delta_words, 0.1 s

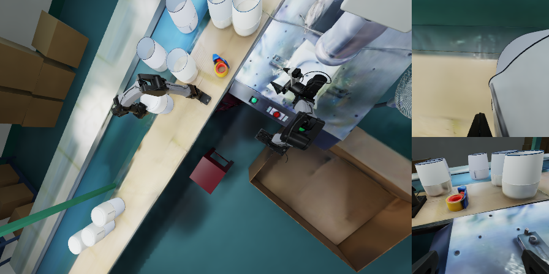R 172 852 309, -73 15 67, 68 11 72, 92. L -702 856 143, -6 100 -6, 56 8 83, 0. Camera 982, -28 96 -4, 96 28 0

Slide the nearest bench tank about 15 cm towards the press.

R right 0 L right 22 away 19 tipaway 4 tipright 4
